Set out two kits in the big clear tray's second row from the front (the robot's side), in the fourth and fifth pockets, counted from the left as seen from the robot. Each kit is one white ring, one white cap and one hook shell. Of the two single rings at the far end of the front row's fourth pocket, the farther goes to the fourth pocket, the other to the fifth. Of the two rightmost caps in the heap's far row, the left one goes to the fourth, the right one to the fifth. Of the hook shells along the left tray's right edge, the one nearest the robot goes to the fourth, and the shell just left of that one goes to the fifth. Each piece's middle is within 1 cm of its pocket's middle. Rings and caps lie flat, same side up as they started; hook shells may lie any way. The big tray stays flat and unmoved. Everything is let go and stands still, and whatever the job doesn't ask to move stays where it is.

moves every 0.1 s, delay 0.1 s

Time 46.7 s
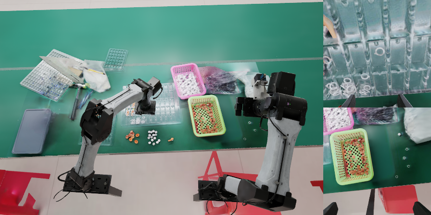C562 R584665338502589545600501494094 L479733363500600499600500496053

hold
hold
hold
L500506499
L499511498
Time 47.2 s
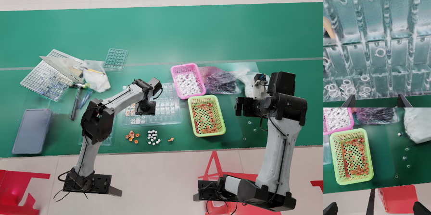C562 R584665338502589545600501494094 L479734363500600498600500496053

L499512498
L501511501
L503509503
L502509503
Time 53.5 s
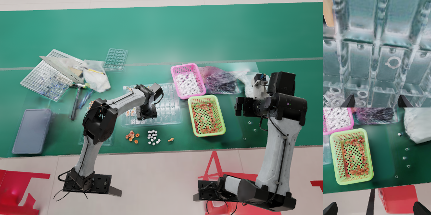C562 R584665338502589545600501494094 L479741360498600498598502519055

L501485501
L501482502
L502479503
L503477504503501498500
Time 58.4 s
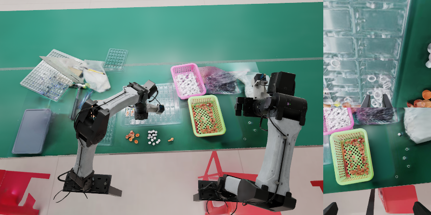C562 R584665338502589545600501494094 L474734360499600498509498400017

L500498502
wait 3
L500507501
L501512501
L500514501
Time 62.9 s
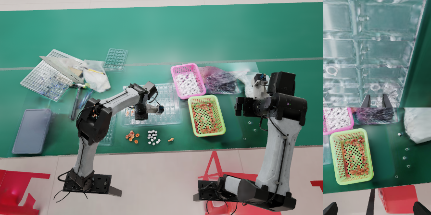C562 R584665338502589545600501494094 L473739361498600497509497400017

L504484504503500498500
L504484505503500498500
L504484505503500498500
L504485505503500498500
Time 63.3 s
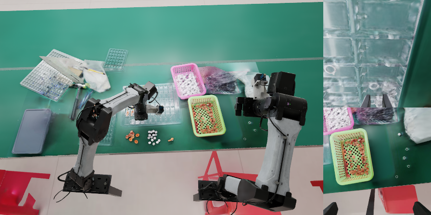C562 R584665338502589545600501494094 L473739361498600496509497400017

L503487504502500498500
L502490502
L502491501
L502492501
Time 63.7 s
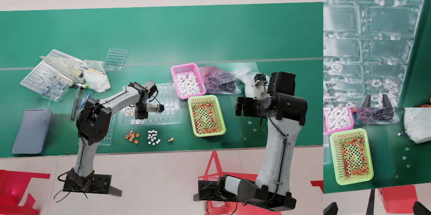C562 R584665338502589545600501494094 L473737361498600497509497400017

L502493501
L502495501
L501497501
L501500500
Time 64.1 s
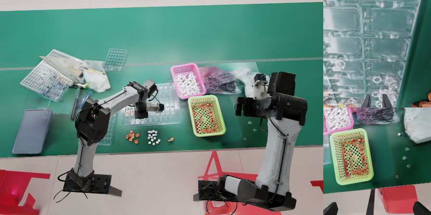C562 R584665338502589545600501494094 L474735362499600498509498400017

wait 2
L507494496
L513488491
L511489492
L509492492
L502499495
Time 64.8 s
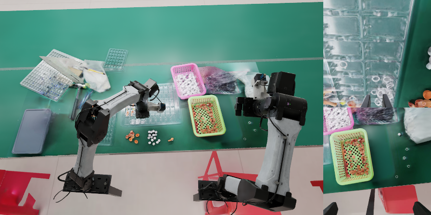C562 R584665338502589545600501494094 L476733361500600499508499400017

L497504498
L495507499
L493508499
L494509499
L495507499
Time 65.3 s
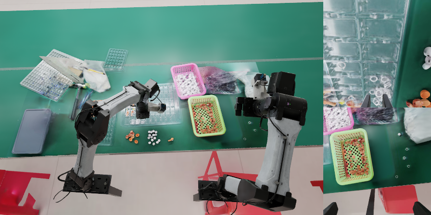C562 R584665338502589545600501494094 L476733360500600499508499400017

L496506500
L497505499
L497505499
L497505498
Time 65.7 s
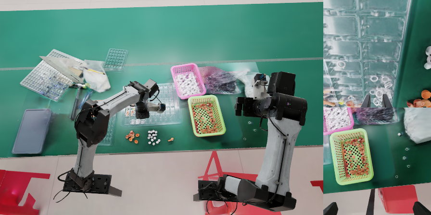C562 R584665338502589545600501494094 L475733360500600499509499400017

L497505499
L498503499
hold
hold
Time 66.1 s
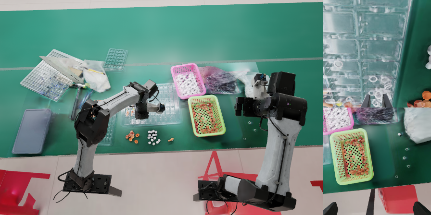C562 R584665338502589545600501494094 L475734360499600498509498400017

hold
hold
L498506500
L497511501
L496512501
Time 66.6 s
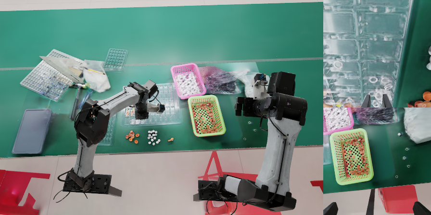C562 R584665338502589545600501494094 L474735360499600498509498400017

L498512503
L500512503
L501511502
L501513501
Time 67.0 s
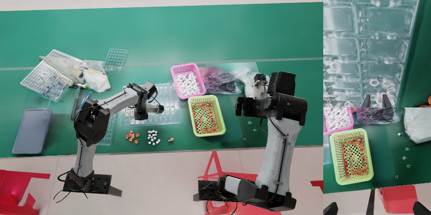C562 R584665338502589545600501494094 L474737361500600499509499400017

L500514501
L500516501
L499517500
L498517499
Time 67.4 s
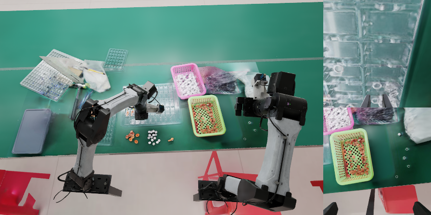C562 R584665338502589545600501494094 L474738361501600500509500400017

L498516498498500502500
L498515498497500502500
L498515498497500502500
L498514498497500502500
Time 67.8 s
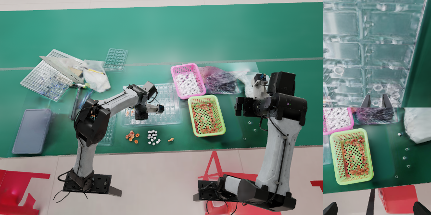C562 R584665338502589545600501494094 L474738362501600501509501400017

L498514498497500503500
L498513498497500502500
L499509499
L500502500
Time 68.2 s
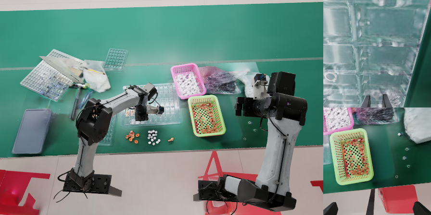C562 R584665338502589545600501494094 L474741361500600499509499400017

hold
hold
L500500501
L500501501
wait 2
L500501501500500500493
L500501501500500500493
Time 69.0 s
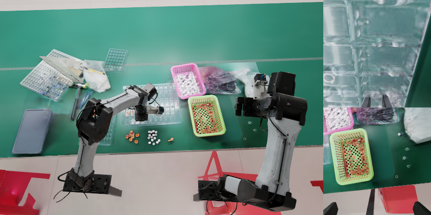C562 R584665338502589545600501494094 L474742361500600498509498400015

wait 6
L500500499
L500498498
L500497497
L500495497
L500492497
L499489497
L499484497
L500479497
L500475497
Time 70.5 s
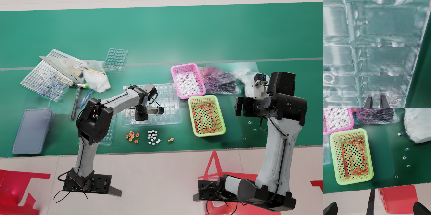C562 R584665338502589545600501494094 L474741361499600498508498400012

L500472498
L500476497
L500500500500500500500
L500500500
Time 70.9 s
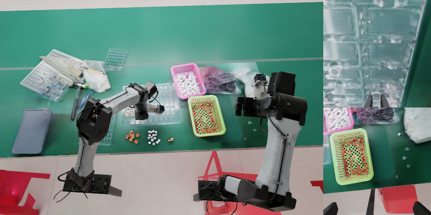C562 R584665338502589545600501494094 L474739361499600497508498400012

hold
L499498498
L500497498
L500497498
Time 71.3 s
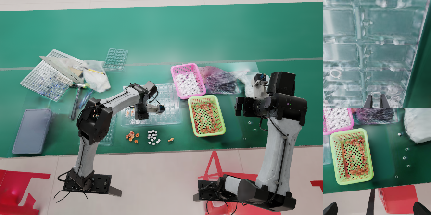C562 R584665338502589545600501494094 L474739362499600498508498400012

L500496498
L500495498
L500494498
L500492499
L500490499
L500488499
L500485499
L500483498
L499481498
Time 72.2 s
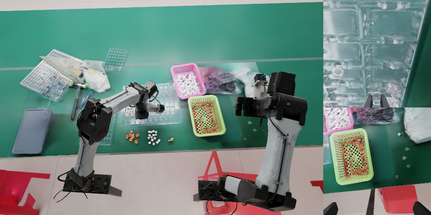C562 R584665338502589545600501494094 L474738362499600497508498400012

L499480497
L499483497
L499485497
L500486498
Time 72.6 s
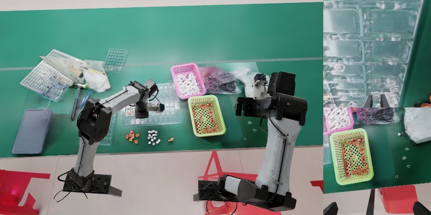C562 R584665338502589545600501494094 L474736362498600496508497400012

L500486499
L500486499
L501486499
L501486500
